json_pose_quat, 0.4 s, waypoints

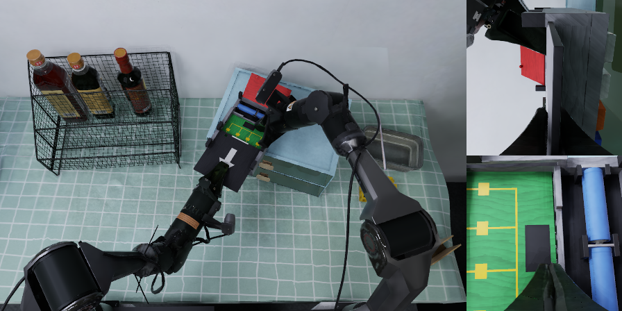R 424 -73 206, 28 48 -83, 86 -50 0, 0. L 312 15 202, 88 -48 0, 0 0 -100, 3. Camera -1 1 937, 43 -1 -90, 0 -100 1
{"right": {"position": [0.424, -0.073, 0.206], "rotation": [0.143, -0.830, -0.478, -0.250], "gripper": 0.000}, "left": {"position": [0.312, 0.015, 0.202], "rotation": [0.361, -0.358, 0.609, -0.609], "gripper": 0.003}}

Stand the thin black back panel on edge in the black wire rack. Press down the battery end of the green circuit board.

{"right": {"position": [0.452, -0.094, 0.199], "rotation": [0.127, -0.836, -0.469, -0.257]}, "left": {"position": [0.311, 0.016, 0.202], "rotation": [0.363, -0.356, 0.611, -0.607], "gripper": 0.000}}
